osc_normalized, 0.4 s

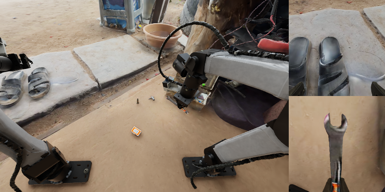R 228 -196 102, 2 0 -100, 69 -72 2, 12. L 423 565 173, 78 20 -59, 30 -95 7, 93. Camera -93 8 541, 65 -7 -75, -4 -100 5

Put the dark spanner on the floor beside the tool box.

[-0.174, 0.238, -0.254, -0.001, 0.014, 0.108, 0.87, 0.000, 0.000, 0.000, 0.000, 0.000, 0.000, -1.00]
